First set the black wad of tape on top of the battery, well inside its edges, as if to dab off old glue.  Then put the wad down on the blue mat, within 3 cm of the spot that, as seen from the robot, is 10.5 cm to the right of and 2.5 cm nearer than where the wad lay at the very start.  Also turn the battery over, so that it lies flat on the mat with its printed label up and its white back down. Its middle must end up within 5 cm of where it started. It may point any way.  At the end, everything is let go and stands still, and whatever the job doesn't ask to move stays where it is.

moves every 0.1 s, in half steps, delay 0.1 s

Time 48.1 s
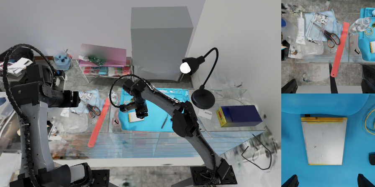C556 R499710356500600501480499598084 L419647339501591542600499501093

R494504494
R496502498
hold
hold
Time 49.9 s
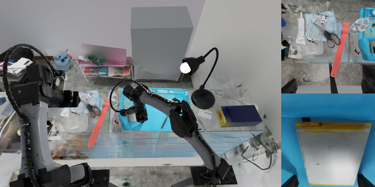C556 R500719353503600499481502598084 L419647339501591542600499501093

R500500500500500500500
hold
hold
hold
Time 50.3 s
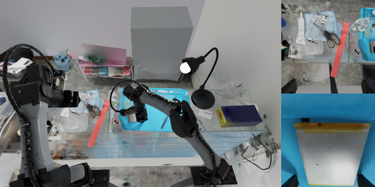C556 R500719354503600499481501598084 L419647339501591542600499501093

R500500500500500500470
R500502500500500500470
R500502500500500500483
R500500500500500500489
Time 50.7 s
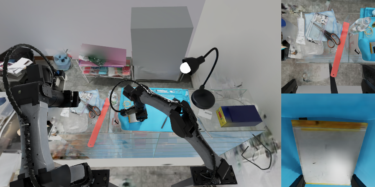C556 R500719353503600499481502598065 L419647339501591542600499501093

R500502500500500500489
R500502500500500500489
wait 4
R498488500499500514490 L518510501506510494500
R498476500496502526490 L536520503513518489500
R498464496495502542490 L556530502520530481500
R492452497494502554490 L572526508530538478500
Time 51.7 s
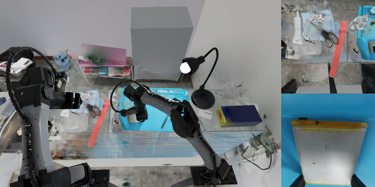C556 R500719352499600498481502598065 L421651338505590543600496498093

R492446501493502560490 L581522514536544477500
R481442509497502566490 L585520519538546475500
R473436512501500570490 L584516523540546473500
R469430510504498573490 L584516523540546473500
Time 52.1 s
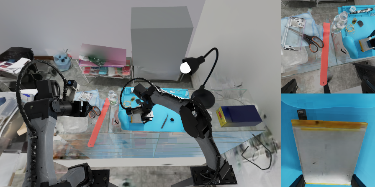C556 R503718349479597491485506599065 L431659337523584550597485479093

R467426511506498573490 L587514521542546473500
R467422513506498575490 L587512521542548473500
R469420514506498575490 L587508519544548471500
R473420512506500575490 L585508519544548471500
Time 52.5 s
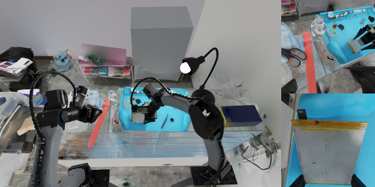C556 R503716348455588488487506599065 L443666338544572553588477458093

R475418510506500575490 L587506517544548471500
R475414508506500575490 L587502515544548471500
R475410510508500577490 L583500515546548472500
R477406510508500577490 L581500514546546472500
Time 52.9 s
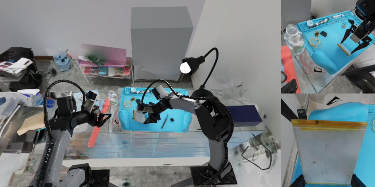C556 R503713347433573487488506599065 L455673340564558551574473438093

R479404510508500577490 L577500514544546471500
R481400511508500575490 L577498514545546469500
R485400509510500575490 L575494514545546469500
R489396507510500575490 L573492512545546469500
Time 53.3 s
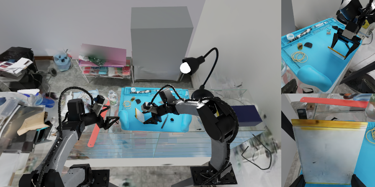C556 R502710346415551488491508599065 L466679341580541544556475421093

R491394507512500575490 L579492512545546469500
R493396510514498571490 L581492512545542469500
R495410508515498559490 L566484507538534475500
R502426504514496549490 L556476508538530477500
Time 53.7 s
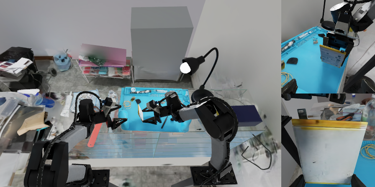C556 R501703346404525491493508599065 L478685344592525530536479409093

R504432500513498541490 L548470508536526479500
R508436501515498535490 L546478506532526480500
R510442499514498531490 L540480503527524484500
R510450499514498523490 L532476506525520486500
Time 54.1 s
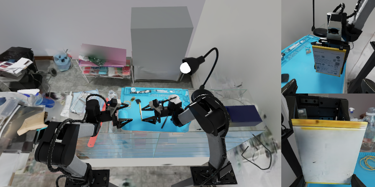C556 R500699346401510491492507599065 L486686345597514522524486404093

R512458499513500517490 L528472506525518488500
R512464501513500511490 L524478506521516490500
R512472501513500509490 L522482502517514489500
R512476501511500507490 L522488502515514491500
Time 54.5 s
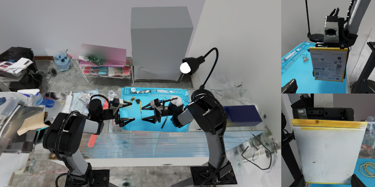C556 R499697346401504491491506599065 L490685347598508516516492402093

R512476501511502507490 L522490502515514491500
R510478501511502507490 L518488501513512493500
R510478503511502507490 L512488501510508495500
R510478503511502507490 L506488498508506497500
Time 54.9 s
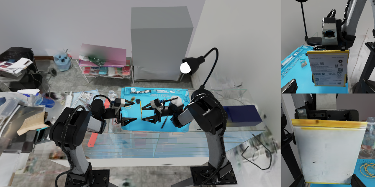C556 R500696346401504490491505599065 L492685347599504511511496401093

R510478503510502507490 L504490498506504498500
R510478501510502507490 L504494498
R510480503511502507490 L504494500
R512480503511502507490 L504494500
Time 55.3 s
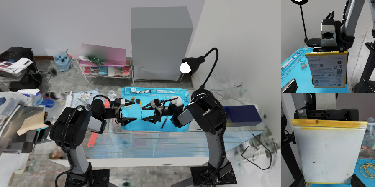C556 R500696346401504490491506599065 L492684347599503511511497401093

R510480503512502505490 L504494500
R510482503510502505490 L504494500
R510482501510502505490 L504494500
R510482503510502505490 L504496500
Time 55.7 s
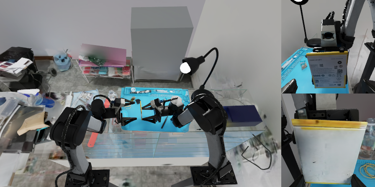C556 R500696346401504490491505599065 L493684347599503510510498401093

R510482503510502505490 L504498498
R510482501510502505490
R510482501510502505490
R510482503510502505490
R512482503510502505490
R510482501510502505490
R510482501510502505490
R510482501510502505490
R510482503510502505490
R512482503510502505490
R510480503510502505490
R508480501510502505490
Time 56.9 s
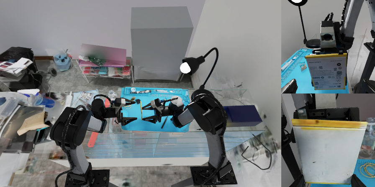C556 R500696346400504491491506599065 L493683347600503509509499400093

R508480501510502505490
R508480501512500505490
R506478502511502507490
R506478502511502507490
R506478502511502507490 L514506503
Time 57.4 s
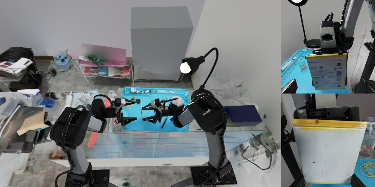C556 R500696346400504491491505599065 L493683347600503509509499400093

R506480502510502505490 L524510504
R506482502508502505490 L530512506
R506484502508502505490 L523512508
R506484502508502505490 L517506511
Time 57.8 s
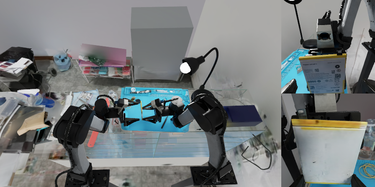C556 R500696346400503491491504600065 L497685346600503506506499400093

R506484502508502505490 L515504511500494498500
R506484502508502505490 L517502511
R506484502508502505490 L517502511
R506484502508502505490 L517500511
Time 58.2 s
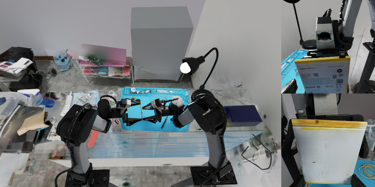C556 R500695346400503491491503600065 L500686347600502506506499400093

R506486502506500502490 L513500511498494500500
R504490502 L507502511498494500460
R502490500 L501504510498494502460
R500490500 L499504508496494502478
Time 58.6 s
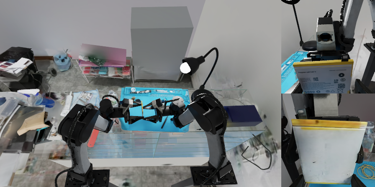C556 R501695346400502491491502600065 L502685347600502507507500400070

R500490502 L498504506496496502488
R500490504 L498504506496496502488
R500490504 L498506504496496502488
R500490504 L498506504
R500490504 L498506504
R500490504 L498504504
R500490502 L498506504
R500490502 L498504504
R500492502 L498504504
R500492502 L498504504
R500490502 L498504504
R500490502 L498504504
R500490502 L498504504
R500490502 L498504502
R500490502 L500504502
R500490502
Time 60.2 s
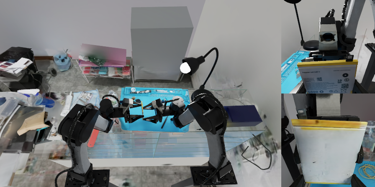C556 R501695345401502490490503599065 L502685348600502508508499400066

R500490502
R500490502
R500488502
R500488502
R500490502
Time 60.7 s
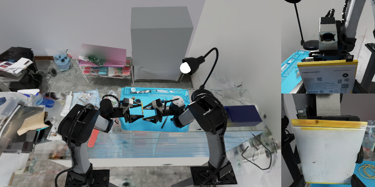C556 R501695345401502490490503599065 L502685348600502508508499400066

R500492502 L498504502
R500492502 L498504502
R500490502 L498504502
R500490502 L498504502
R500490502
R500490502
R500490502
R500490502504502502522
R500490502504502502522
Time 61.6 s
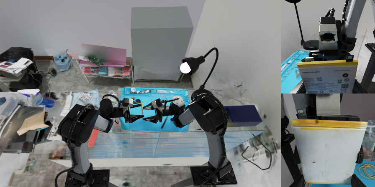C556 R501695345401503490490503599068 L502685348600503508508498400066

R500492500504502502516
R500510500 L502490494506506496490
R500524500492500495500 L503488492506506496490
R500526500490500495500 L502488494506506496490
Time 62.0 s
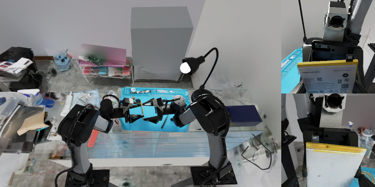C556 R501690346400500491491496600086 L502687349599504512512496401066

R524524502489506491500 L502488494506506496490
R546520504487510487500 L502488494506506496490
R572512502485518481500 L500496496505506508490
R580506498484522477500 L500504496505506518490
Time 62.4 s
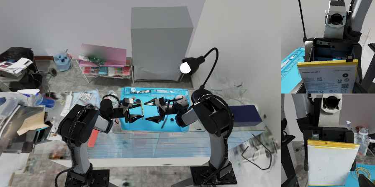C556 R505689347400502495495497600086 L502687349599505512512496401066

R561518493482516478500 L500502498505506518490
R557526490476522472500 L502500500506506527490
R559536487470530468500 L500512504501506536490
R574530480467538461500 L498522504498506546490
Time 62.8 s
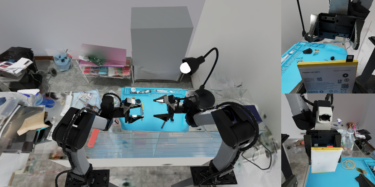C556 R517682347401508507507495600086 L502689349598516511511497401066

R580522480469540459500 L496528500496506552490
R582528482465540459500 L495540492492506556490
R584544478457542457500 L493546485490506555490
R586552475453542456500 L491542483490506555490
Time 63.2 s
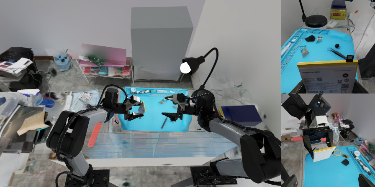C556 R529673346407521529529493596086 L501693352591539510511500401066

R586548473453542458500 L491534487492504556490
R586534475457542459500 L491530491492504554490
R586524477461542461500 L490532493492504554490
R580522476463538463500 L488538495490502553490
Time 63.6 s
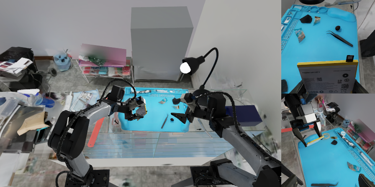C556 R542671344421539547549496587086 L501698352577563509510501401066

R574526476464536467500 L487542493488502555490
R550536478466524475500 L487540493488502555490
R527540482471512484500 L486536495490502555490
R511540487475504490500 L484534495490500553490
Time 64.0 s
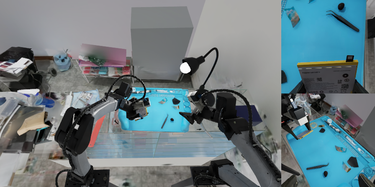C556 R553669342436552556563494577086 L500703353557582506509501400066

R505532492480502494500 L484534495490500553490
R500524496484500497500 L482534495490498555490
R498520498486500499500 L482530497490498553490
R498518498488498499500 L485520493491498539490
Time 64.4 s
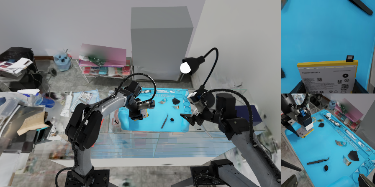C556 R554671341438556555564496576086 L499709354533594504507501400066

R498518498488498499500 L483518491489496535490
R496518498488498499500 L483514491489496533490
R496518498488498499500 L488516495491496533490
R496518498488498499500 L493512491492496525490
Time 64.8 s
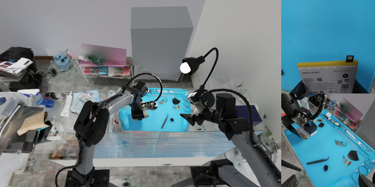C556 R554671341438556556565496576086 L498712355515599503507502400066

R496518498488498499500 L491512489492496525490
R496518498488498499500 L491512491492494527490
R496516498488498499500 L494508494492496523490
R496510498492498499500 L495506490493496515490
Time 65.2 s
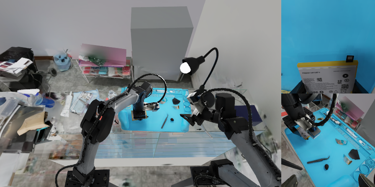C556 R554673341439558554565497576086 L498714355503600502507502400066

R496502498 L491500485491496509490
L493496487492496505490
L497496490494496504490
L501496492494496502490
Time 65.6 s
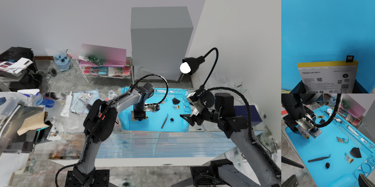C556 R554674341439559553565499576086 L497715355498600501507501400066

L501498492494496502490
L501498490494496502490
L501498492494496500490
L501498490494496500490
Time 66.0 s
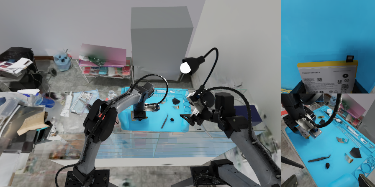C556 R554673341439559553565499576086 L497714355497600501507502400066

L503498490494496500490
L501500490494496500490
L501498490494496500490
L503498490494496500490
L503498490494496500490
L503498490494496500490
L501498490494496500490
L503498490494496500490
L503498492494498500490
L503498492
L503498492
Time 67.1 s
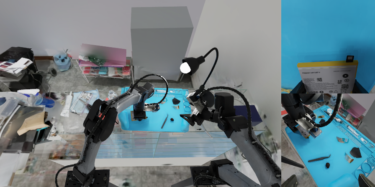C556 R554673341439559552565499576086 L496714355497600501508501400066

L503498492
L503498492
L503498492
L503498492
L503498492
L503504492
L504510494
L504512496
L504518496
L504520496
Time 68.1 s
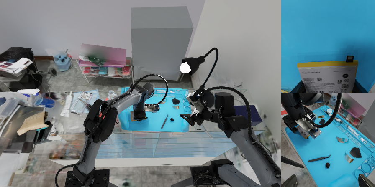C556 R554673341439559552565499576086 L496715354497600500508500400066

L504518498
L504524496
L502528494
L501528492
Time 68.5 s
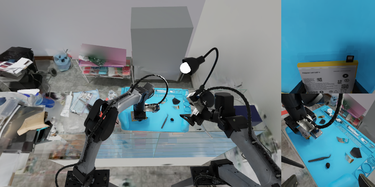C556 R554673341439559552564499576086 L497716355497600500508501400066

L501528492
L501528492
L500526494
L501528492
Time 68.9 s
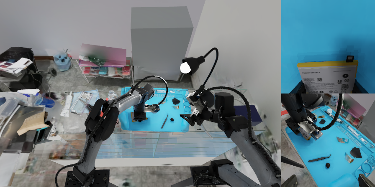C556 R554673341439559552564499576086 L497718355497600500508500400066

L501530492
L501530492
L500500500500500500490
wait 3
L502502502500500500521
L502502502500500500521
